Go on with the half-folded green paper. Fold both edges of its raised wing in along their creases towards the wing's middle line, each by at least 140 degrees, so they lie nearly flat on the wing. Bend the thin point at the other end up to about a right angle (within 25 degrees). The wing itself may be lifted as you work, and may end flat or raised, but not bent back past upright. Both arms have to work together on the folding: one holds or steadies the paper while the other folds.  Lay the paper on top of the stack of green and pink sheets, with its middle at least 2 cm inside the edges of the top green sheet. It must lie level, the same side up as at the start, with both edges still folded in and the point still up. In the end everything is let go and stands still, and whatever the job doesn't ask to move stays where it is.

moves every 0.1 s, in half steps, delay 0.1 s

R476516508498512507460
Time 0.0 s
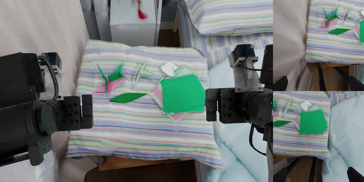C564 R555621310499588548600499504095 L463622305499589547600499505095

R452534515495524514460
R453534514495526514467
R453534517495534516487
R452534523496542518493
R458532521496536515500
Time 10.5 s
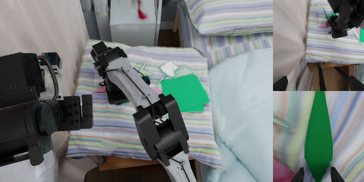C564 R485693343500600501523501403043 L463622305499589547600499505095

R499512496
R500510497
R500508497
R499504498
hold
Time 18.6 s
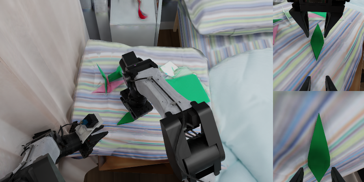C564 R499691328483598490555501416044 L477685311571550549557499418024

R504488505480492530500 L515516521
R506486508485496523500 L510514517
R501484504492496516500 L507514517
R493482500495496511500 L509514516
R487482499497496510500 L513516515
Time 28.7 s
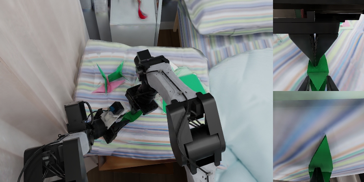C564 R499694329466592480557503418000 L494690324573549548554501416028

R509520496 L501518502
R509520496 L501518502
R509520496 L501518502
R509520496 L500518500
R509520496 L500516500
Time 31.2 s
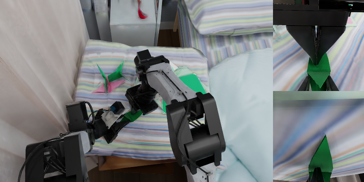C564 R499694329466592480557503418000 L494693324572551547555500417028

R509520496 L506498501
R509520496 L503498500
R509520496
R509520496
R509520496
R509520496
R509520496
R509520496
R509520496
R509520496
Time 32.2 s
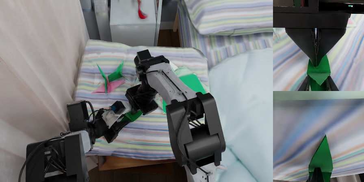C564 R499694329466592480557503418000 L495693324572551547555499416028

R509520496
R509520496 L504500502
R509520496 L507500502
R509520496 L509500506
R509520496 L512500506
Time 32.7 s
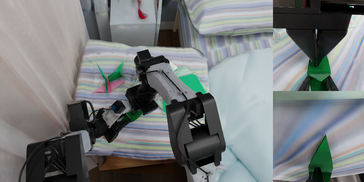C564 R499694329466592480557503418000 L495693325572551547555499417028

R509520496 L512500506
R509520496 L512500506
R509520496 L510502507
R509520496 L509502509
R509520496 L510502510
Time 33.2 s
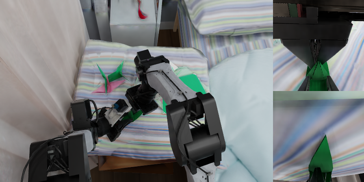C564 R499694329466592480557503418000 L497692325572551546555498417028

R509520496 L511502509
R509520496 L513502511
R509520496 L514502509
R509520496 L510502507
R508520494 L505502504
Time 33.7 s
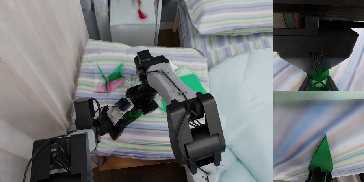C564 R499694329466592480557503418000 L499692327572551546555499416028

R508520494
R508520494
R509520496
R508520494
R509520496
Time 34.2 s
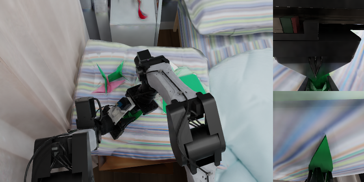C564 R499694329466592480557503418000 L499693327572551547555499416028

R509520496
R508520494
R508520494
R509520496
R509520496
R509520496 L496498495
R508520494 L492496493
R509514496 L491492491
R508508494 L492490489
R508502494 L491484487
R508496494 L491478487
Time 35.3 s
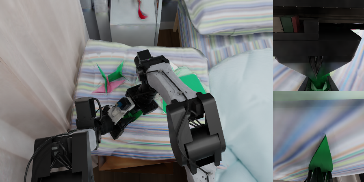C564 R499694329466592480557503418000 L499693327572551547555499416028

R508490494 L493472490
R508484494 L495466494
R508478494 L498462497
R508474494 L497460500
R513474501 L500460503
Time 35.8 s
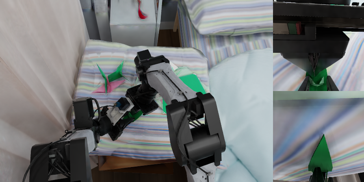C564 R500694328467592479557502418000 L498690325572552546555497417028

R516472508 L502462506
R525476517 L505466506
R529484519 L506468508
R529494516 L507470510
R525504511 L510468510
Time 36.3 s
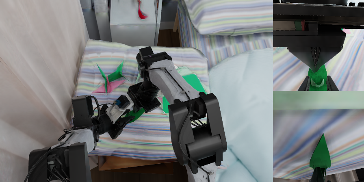C564 R502691330467592480557503418000 L499687326572552546555498417028

R515512504 L507472510
R510514500 L503474508
R508514501 L499478508
R507516502 L498478507
R507520502 L498478507
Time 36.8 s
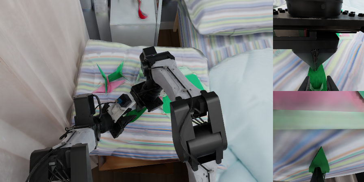C564 R504693331468592480558502418000 L500686326573551545555497416028

R507524500 L498478507
R509520499 L499482506
R509518499 L498490504
R508518497
R508518497
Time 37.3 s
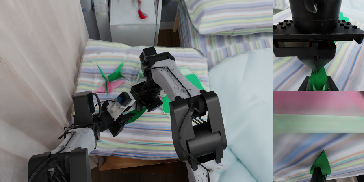C564 R504694331467592480558503418000 L500683327572551547555499416028

R508518497
R508518497
R508518497
R508518497
R508518497
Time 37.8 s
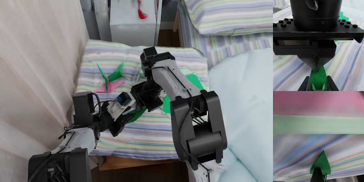C564 R504694331466592480557503418000 L500684327572551547555499416028

R508518497 L501500502500500500495
R508518497 L501500502500500500495
R508518497 L500500500500500500495
R508518497 L502500499500500500495
R508518497 L502502499500500500495
R508518497 L502500499500500500495
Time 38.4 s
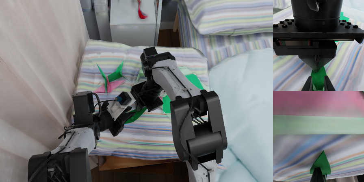C564 R504694331466592480557503418000 L499684327572551547555499416020

R508518497 L502500499500500500495
R508518497 L500500500500500500495
R508518497 L500500500500500500495
R508518497 L500500500500500500495
R508518497 L497500500500500500495
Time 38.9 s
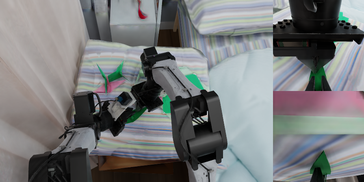C564 R504694331466592480557503418000 L500684327572551546555499416012

R508518497 L497500500500500500495
R508518497 L497500500500500500495
R508518497 L492500496500500500509
R508518497 L486500491
R508518497 L481500487
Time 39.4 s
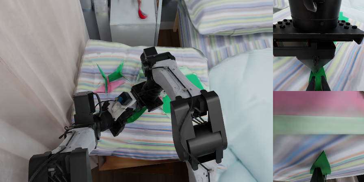C564 R504694331466592480557503418000 L500684327572551546554499416011

R508518497 L475500483
R508518497 L474502482
R508518497 L475504479
R508518497500500493500 L477504479
R510518497500500493500 L481506477
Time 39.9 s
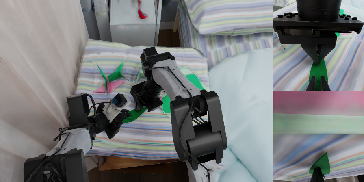C564 R503694331465592480557504418000 L495684326571552547556499417010

R510518497500500493500 L485508476
R513518498500500493500 L488510474502504496500
R512518496500500493500 L490514473502506496500
R510518497500500493500 L493518473499506496500
R510518497500500493500 L497522475499506496500
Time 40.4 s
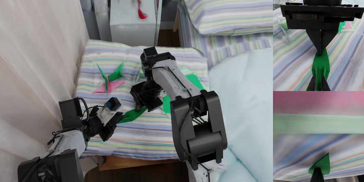C564 R503694331465592480557504418000 L491685324570552549557501418010

R510518497500500493500 L500526476498506494500
R512518496500500493500 L502526476495506494500
R510518497500500493500 L505526479495504494500
R512518496500500493500 L504524482497504492500
R510518497500500493500 L504522482497504492500
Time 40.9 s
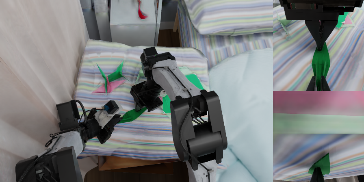C564 R503694331465592480557504418000 L489688323570553549556502417010

R510518497500500493500 L503524483497504492500
R510518497500500493500 L503524483498504494500
R512518496500500493500 L505522484498504494500
R512518496500500493500 L507518485498504494500
R512518496500500493500 L508512487498504494500
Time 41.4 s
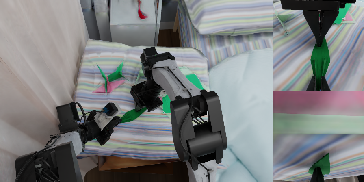C564 R503694331465592480557504418000 L488690322570553548556501417010

R510518497500500493500 L508512487498504494500
R510518497500500493500 L508512487497504492500
R510518497500500493500 L508512487497504492500
R512518496500500493500 L506508488498504494500
R512518496500500493500 L506504488498502494500
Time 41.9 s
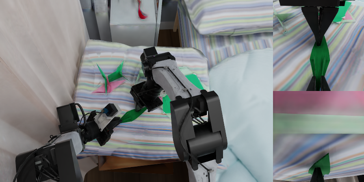C564 R503694331465592480557504418000 L488691322571552548555501417010

R512518496500500493500 L507502490
R510518497500500493500 L507502490
R510518497500500493500 L505502494
R510518497500500493500 L504502495
R512518499500500493500 L503500498
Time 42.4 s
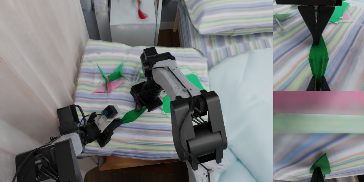C564 R503694331465592480557504418000 L489692321572551548555501416010

R512518499500500493500
R512518499500500493500
R510518497500500493500 L499500498497500500527
R510518497500500493500 L500500500498500501527
R510518497500500493500 L497500502501500502514
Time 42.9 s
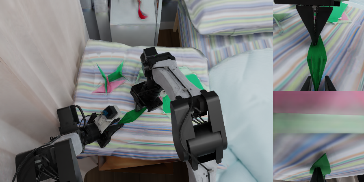C564 R503694331465592480557504418000 L490692319573550546554498416036

R512518499500500493500 L496500505
R512518499500500493500 L495500506
R512518499500500493500 L498500507
R510518497500500493500 L503496510
R510518497500500493500 L509490516
R510518497500500493500 L517490520
R512518499500500493500 L521492522
R510518497500500493500 L511492522504496505500
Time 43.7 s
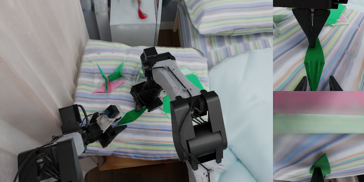C564 R503694331465592480557504418000 L492691320574550545553497415036

R510518497500500493500 L507496522502494506500
R510518497500500493500 L504498522502494506500
R512518499500500493500 L508500521502496506500
R512518499500500493500 L508502521504496505500
R510518497500500493500 L507506522504496505500
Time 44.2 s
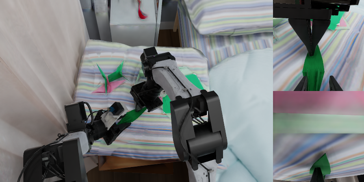C564 R503694331465592480557504418000 L495690322574550545553497415036

R510518497500500493500 L503506520502496506500
R510518497500500493500 L499504516502496506500
R512518499500500493500 L496502515502496506500
R510518497500500493500 L495500514504496505500
R510518497500500493500 L495500514505496506500
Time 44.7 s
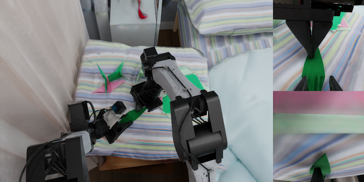C564 R503694331465592480557504418000 L496691323574550545554496416036

R510518497500500493500 L495500514505496506500
R512518499500500493500 L495500511504498505500
R512518499500500493500 L498500507
R512518499500500493500 L498500504
R510518497500500493500 L498498504
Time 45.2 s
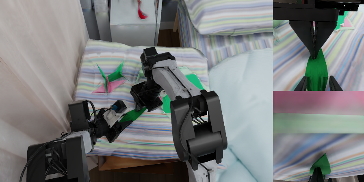C564 R503694331465592480557504418000 L496692324573551547555499416036

R510518497500500493500
R510518497500500493500
R510518497500500493500
R510518497500500493500
R512518499500500493500
R512518499500500493500
R510518497500500493500 L502500499500500500464
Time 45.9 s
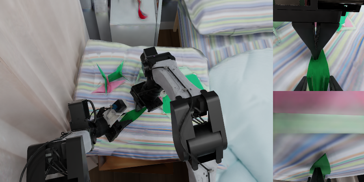C564 R503694331465592480557504418000 L496691325572551547555500416036

R510518497500500493500 L502500499500500500464
R510518497500500493500 L500500497498500501484
R512518499500500493500 L501502494
R510518497500500493500 L501502494
R510518497500500493500
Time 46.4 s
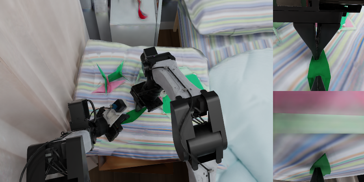C564 R503694331465592480557504418000 L496691325572551547555500416000

R510518497500500493500
R512518499500500493500
R512518499500500493500
R512518499500500493500
R510518497500500493500 L499502496
R510518497500500493500 L498504494
R510518497500500493500 L496508491
R512518499500500493500 L496510488500502500500
R512518499500500493500 L496514488
R510518497500500493500 L496518488
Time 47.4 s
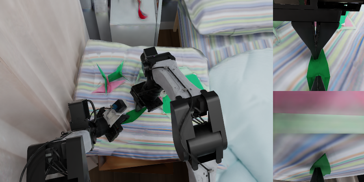C564 R503694331465592480557504418000 L496691325572551547554500416000

R510518497500500493500 L499522488
R510518497500500493500 L499526488
R512518499500500493500 L499526488
R510518497500500493500 L499526488
R510518497500500493500 L498526487
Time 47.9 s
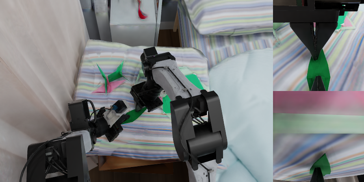C564 R503694331465592480557504418000 L496691325573550547553502415000

R510518497500500493500 L498526487494498499500
R512518499500500493500 L498526487494498499500
R512518499500500493500 L498526487493498500500
R510518497500500493500 L498526487492498499500
R510518497500500493500 L495526486490498500500
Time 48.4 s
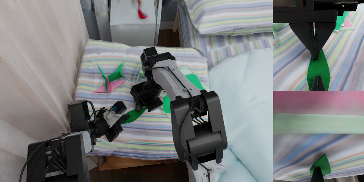C564 R503694331465592480557504418000 L496691325573549548553503415000

R510518497500500493500 L495526486490498500500
R512518499500500493500 L498526487490498503500
R510518497500500493500 L498524487490498503500
R510518497500500493500 L496524488490496503500
R510510497500500493500 L497524492490496503500
R510504497500500493500 L499526498490496503500
R510496497500500493500 L498526497490496503500
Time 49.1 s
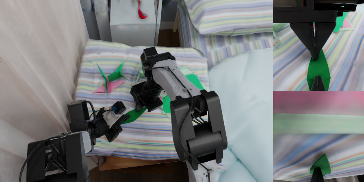C564 R503694331465592480557504418000 L496691325574547548553503415000

R510490497500500493500 L498524497488496504500
R510482497500500493500 L496524495488496504500
R509476496500500493500 L495524496488496504500
R510468497501500492500 L495522496488496504500
R510462497501502492500 L496522498488496504500
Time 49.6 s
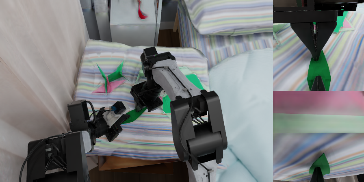C564 R504694331467592479557502418000 L496691325575546547552503415000

R516460508510502483500 L495522496489496505500
R519458513518502477500 L495522496489496505500
R520456517521502475500 L496522495489496505500
R513454515520502480500 L495522496489496505500
R515454517520504480500 L495522496489496505500
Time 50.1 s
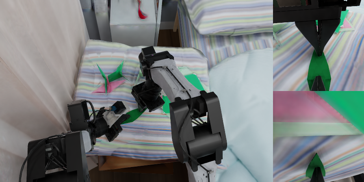C564 R507693331476595481558499419000 L496691325575546547552503415000

R516456518522504479500 L495522496489496505500
R516458518523504478500 L495522496489496505500
R517456520525504477500 L496522495489496505500
R513458515521504482500 L495522496489496505500
R511460512517504490500 L496522495489496505500
